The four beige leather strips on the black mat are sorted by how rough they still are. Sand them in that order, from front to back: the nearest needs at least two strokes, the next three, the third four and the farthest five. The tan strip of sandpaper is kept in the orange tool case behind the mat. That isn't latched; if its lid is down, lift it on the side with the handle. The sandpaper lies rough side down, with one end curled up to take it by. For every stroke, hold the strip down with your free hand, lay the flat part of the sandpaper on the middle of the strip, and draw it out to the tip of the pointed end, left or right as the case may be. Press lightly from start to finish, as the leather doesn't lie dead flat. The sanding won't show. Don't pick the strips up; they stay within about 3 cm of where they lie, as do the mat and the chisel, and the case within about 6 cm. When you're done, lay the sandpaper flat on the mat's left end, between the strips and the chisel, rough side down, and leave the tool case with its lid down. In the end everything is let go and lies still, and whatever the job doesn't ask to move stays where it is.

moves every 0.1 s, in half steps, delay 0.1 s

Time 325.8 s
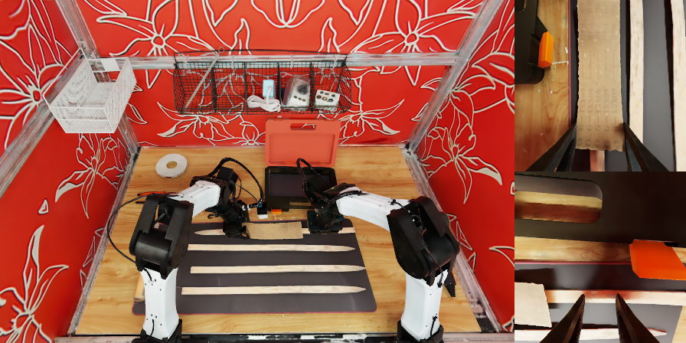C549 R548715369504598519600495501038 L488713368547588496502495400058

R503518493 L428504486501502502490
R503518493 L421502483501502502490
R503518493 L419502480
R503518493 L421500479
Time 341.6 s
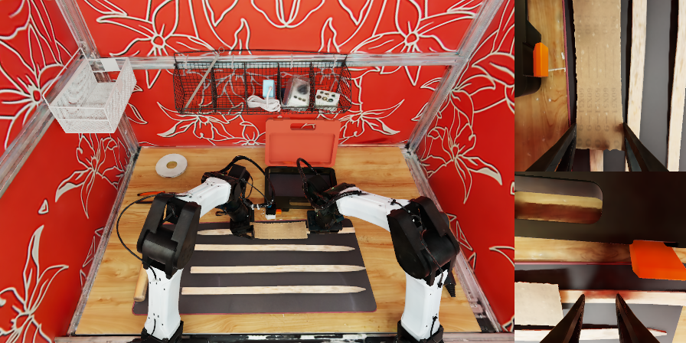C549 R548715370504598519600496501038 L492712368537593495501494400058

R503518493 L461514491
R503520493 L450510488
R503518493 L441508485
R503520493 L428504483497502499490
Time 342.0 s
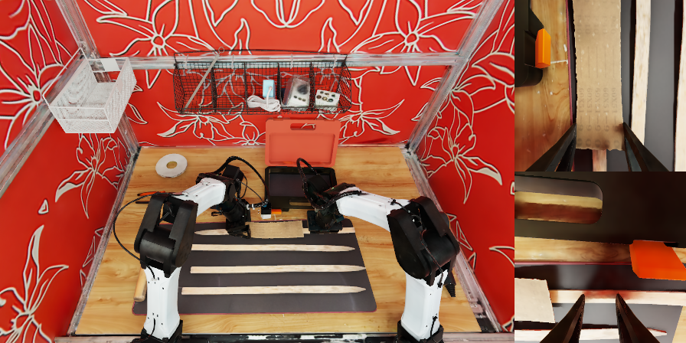C549 R548715370504598519600496501038 L489713369540592495501494400058

R503520493 L417504481498502501490
R503518493 L412502477498502501490
R503518493 L414500476
R503518493 L418500474498506504490
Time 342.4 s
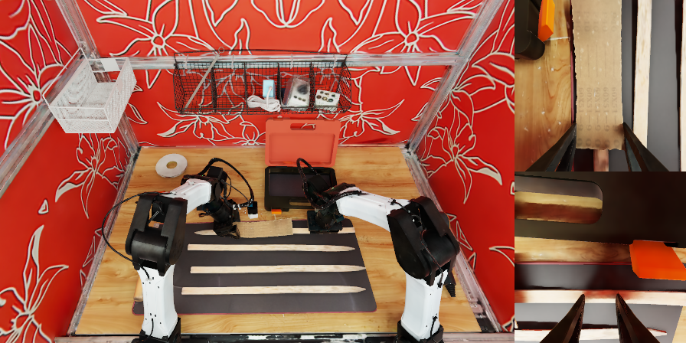C549 R548715370504598519600496501038 L479714370543590496503494400058

R503520493 L419500473498506504490
R503520493 L419502473498506504490
R503518493 L420502470496506505490
R503520493 L421500471497506507490
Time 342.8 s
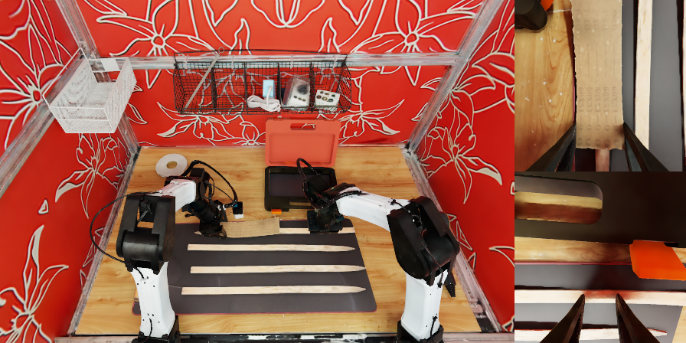C549 R548715370504598519600496501038 L468715370545589497503495400058

R503520493 L423500470495508508490
R503518493 L425500471495508508490
R503518493 L427500470495508508490
R503518493 L426502473496506509490
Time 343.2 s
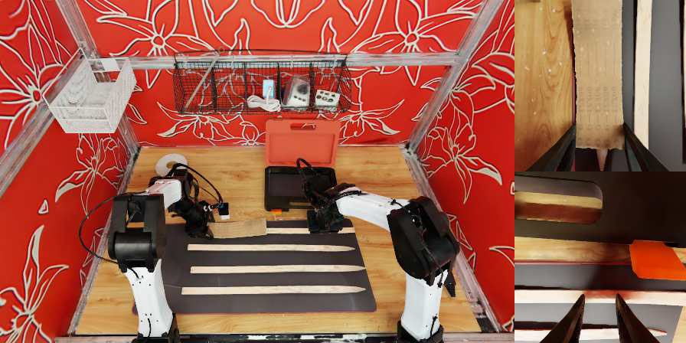C549 R548715370504598519600496501038 L458715369544590497503495400058

R503520493 L426502475495506510490
R503520493 L425502478495506510490
R503518493 L424502479495506510490
R503518493 L427504477493506507490
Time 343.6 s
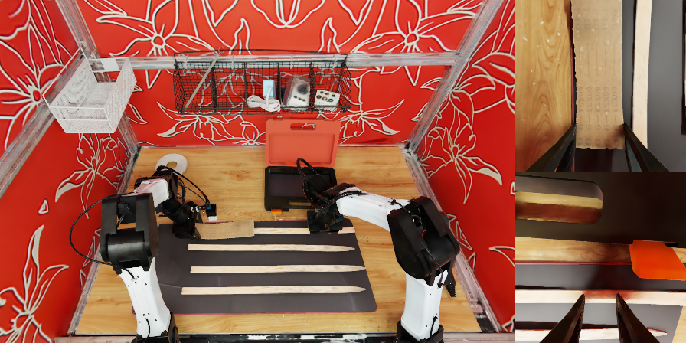C549 R548715370504598519600496501038 L447715369541591498503496400058

R503520493 L430504475493508507490
R503520493 L430506475492508505490
R503520493 L430506475492508505490
R503518493 L430506475492506505490
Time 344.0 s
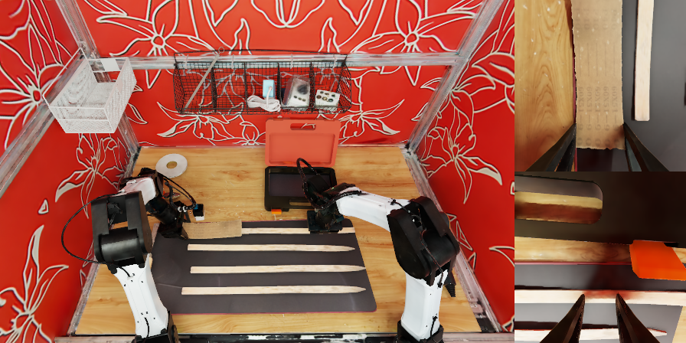C549 R548715370504598519600496501038 L437715369540592499503497400058

R503518493 L429506473492506505490
R503520493 L428506472492506505490
R503520493 L436502474492508505490
R503518493 L445498473492508505490
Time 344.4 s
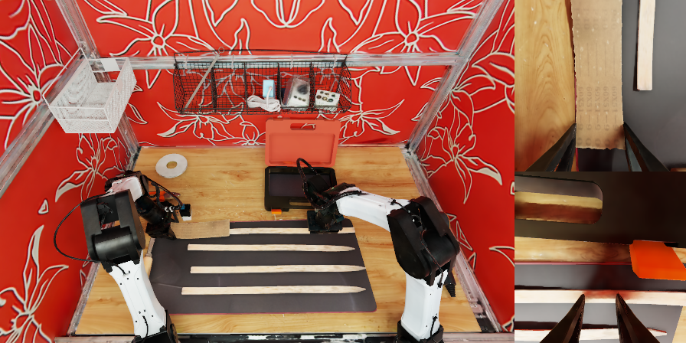C549 R548715370504598519600496501038 L427715369539592499504498400058

R503520493 L467482473490508504490
R503520493 L483466473489506502490
R503520493 L498456473490506499490
R503518493 L505452471490504499490
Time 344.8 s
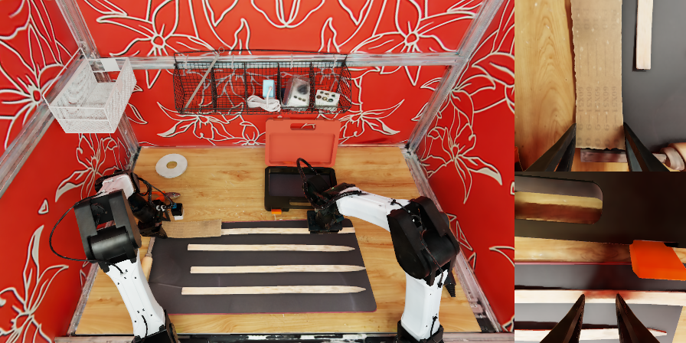C549 R548715370504598519600496501038 L421713370536593499502498400058

R503510493 L521460470490504499490
R503500493 L535466473494504501490
R504480495 L559468477495502503490
R504460495 L581472475496500505490
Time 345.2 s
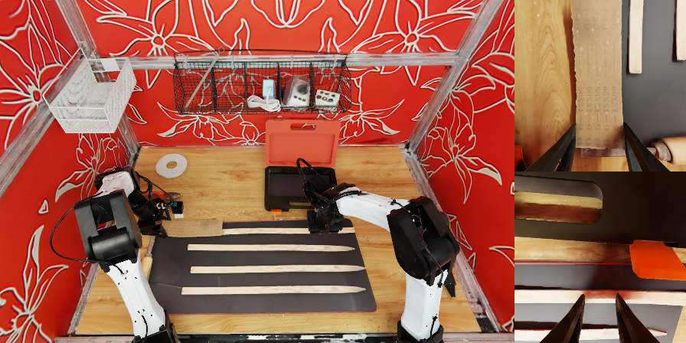C549 R548715370504598519600496501038 L424710369537593496501495400058

R502454496 L573478478496498505490
R509436506507498503500 L559482473499486506490
R517422516512494504500 L545484470499476506490
R530414533522484510540 L522484456499462506490
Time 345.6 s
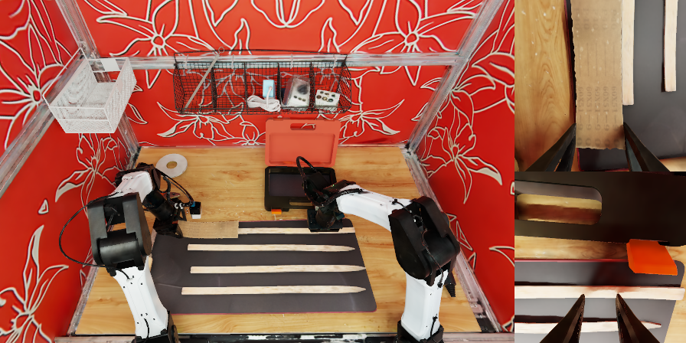C549 R548712369505598518600495502038 L437709366535593494500494400058

R541412550532478513540 L504482453500454504490
R551420563538472516540 L492484449502448503490
R551434563541466517520 L487486449502446503490
R544440562541462517510 L481488451501444502490
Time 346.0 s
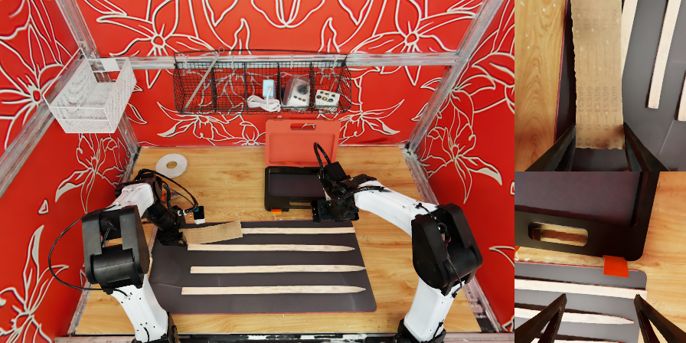C549 R556703376499595530600498509091 L439708359534594500520493402058

R537436567544460517500 L480490453501444502490
R533430572548458520500 L481490451501444502490
R533426572550456520500 L483492450501446502490
R528428575550456520500 L480492449501444502490
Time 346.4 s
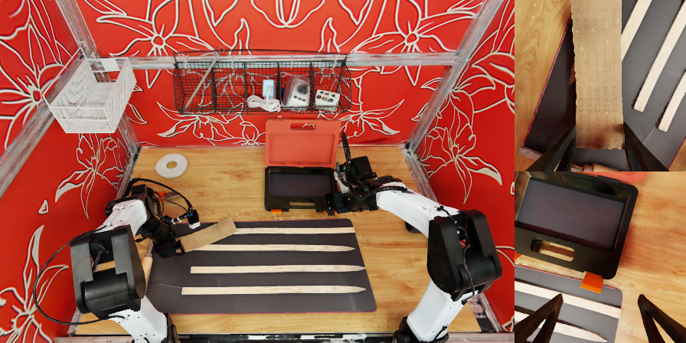C549 R565698385488589544597502523096 L437707351532594509546493411058

R521430576552456519500 L480494449499444503490
R509438582553454521500 L480496449499444503490
R499452585552454519500 L481496451499444503490
R493470591549454519500 L480500453498444504490
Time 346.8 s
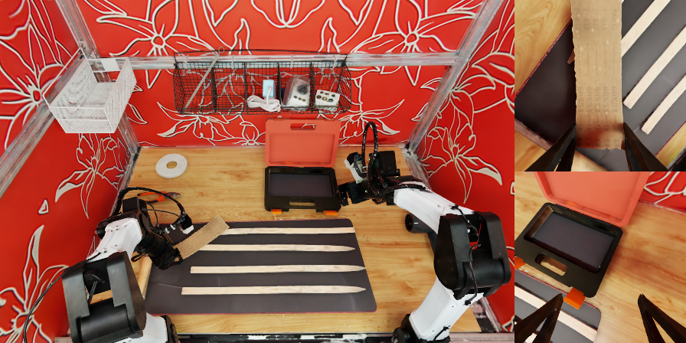C549 R572693395473577558592503539096 L435706343529594517567493426058

R489474596549456519500 L481502458498444504490
R491462602555456520500 L481506462498444504490
R492450604558458521500 L482508464498444504490
R493448603559458520500 L482508464499444503490
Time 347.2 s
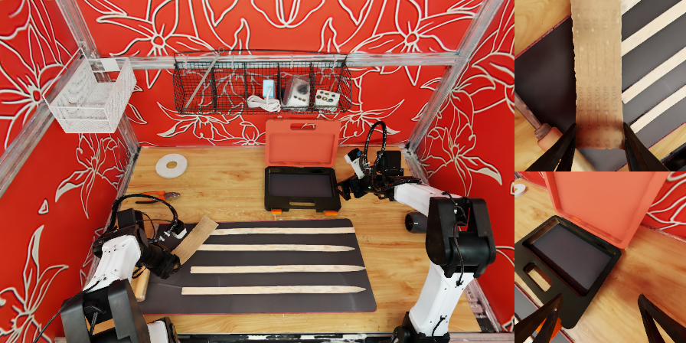C549 R573697408458565563584503554096 L434706337523595523584493446058

R494450600559456520500 L482508467499442503490
R494454596557456519500 L481508465499442503490
R495456590557456519500 L480508468498442504490
R497456582554458518500 L480510468499446506490
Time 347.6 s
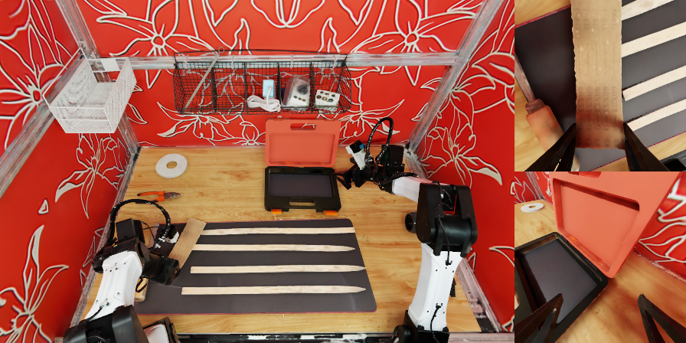C549 R573697425442547567574496567096 L433707332516595527595492470058

R497456570550462516500 L482510471499452506490
R497456552542468514500 L482508476499460506490
R498458539535470511500 L487506482499470506490
R500460531531474509500 L489506486499478503490
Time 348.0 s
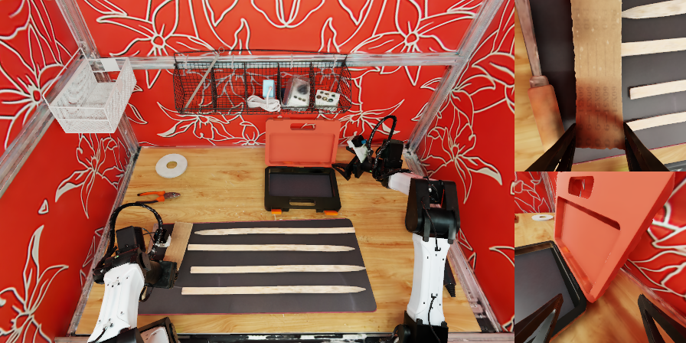C549 R573696437430530565565488575096 L432707329509595530599493490058

R502466527527478509500 L490508485499484503490
R506474517521480508500 L492508486498488504490
R506480513519484507500 L492508486499490506490
R508480509516486507500 L493506488499492506490
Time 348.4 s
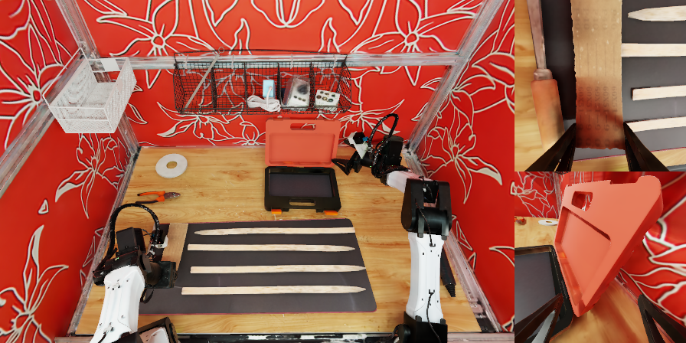C549 R573695442424521562559482579096 L431707328508595530600493497058

R508480509513488506500 L493506488500494504490
R509478511513488506500 L494506490500496504490
R510478513513488506500 L494506490
R509482506510490505500 L493504493
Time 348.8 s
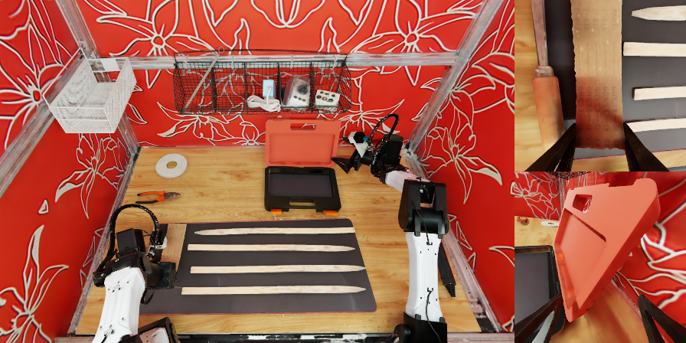C549 R573694445422517560556478580096 L431708328507595530600493499058

R510486501506492506500 L495502496
R508486495503494505500 L496502498
R510484496505494504500
R510482496505494504500
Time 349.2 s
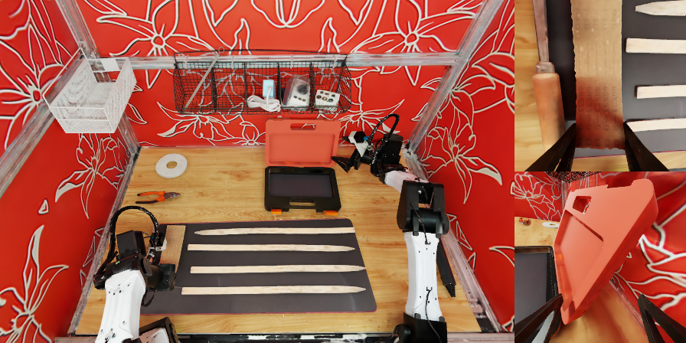C549 R573694446420515559555478580096 L431708327505595530600495500058

R510484496505494504500
R508486497
R506492499
hold
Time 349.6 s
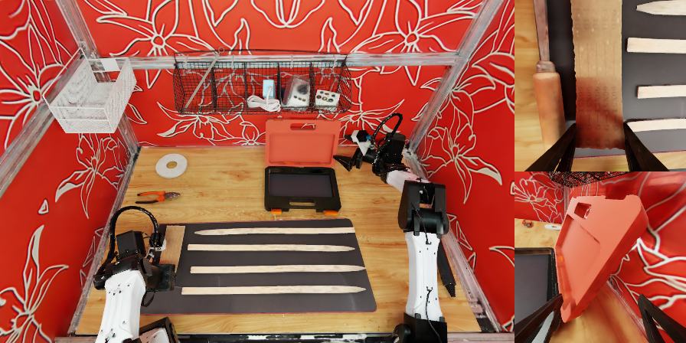C549 R574692445419513557554477581096 L430708327505595530600495500058

hold
hold
hold
hold
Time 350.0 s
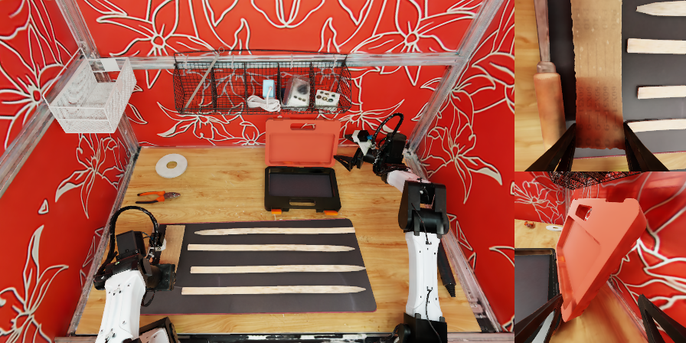C549 R574692445418512557553477581096 L430708327505595530600495500058

hold
R490500504 L500504500
R482502504 L500510500
R460502508 L502520499502500499490
R443504514 L502526499
R429496511501502497500 L501526502
R429488507504502495500 L499522506
